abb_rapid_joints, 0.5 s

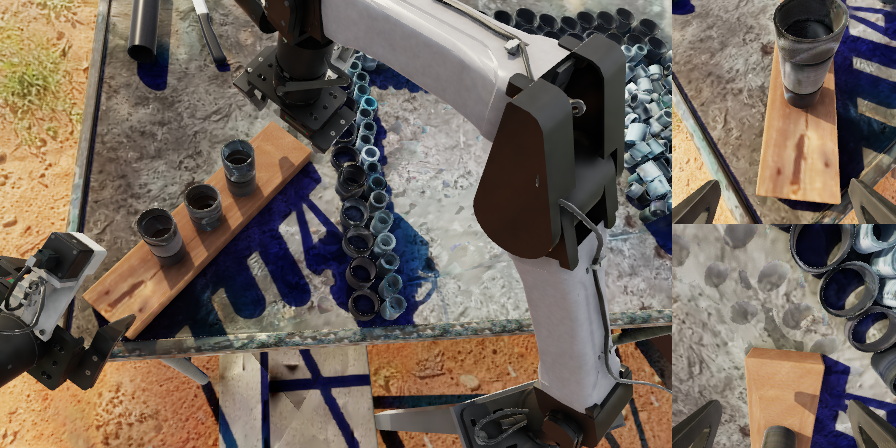R joints 27 134 120 -69 2 77, 432 -95 74, 11 2 -99, -77 -63 -10, 92. L joints -20 65 22 -4 18 23, 254 170 68, 50 -50 -71, -75 -66 -7, 92. Camera 79 12 605, 34 -22 -91, -26 -96 13
T_ROB_R: MoveAbsJ [26.8,133.7,120.0,-69.3,2.3,77.2], vmax, fine, tool0;
T_ROB_R: g_MoveTo 92.0;
T_ROB_L: MoveAbsJ [-19.9,64.8,22.0,-4.1,17.7,23.3], vmax, fine, tool0;
T_ROB_L: g_MoveTo 92.0;

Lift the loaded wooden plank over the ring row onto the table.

T_ROB_R: MoveAbsJ [27.4,136.8,121.8,-68.9,0.5,80.0], vmax, fine, tool0;
T_ROB_L: MoveAbsJ [-20.0,67.7,19.8,3.1,21.2,26.3], vmax, fine, tool0;
